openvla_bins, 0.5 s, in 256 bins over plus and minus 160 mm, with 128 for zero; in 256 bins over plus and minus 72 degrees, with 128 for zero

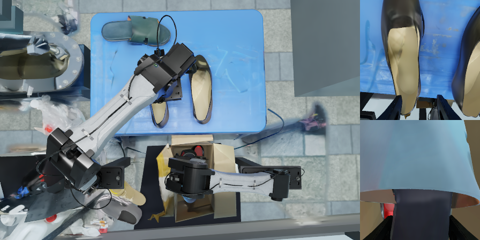R 41 229 1143, -16 28 95, -98 5 -18, 72. L -47 -82 757, 0 6 100, 99 -12 1, 48. Camera 858, -1 -5 -100

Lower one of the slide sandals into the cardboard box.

127 128 130 128 128 128 85 128 128 128 128 128 128 135
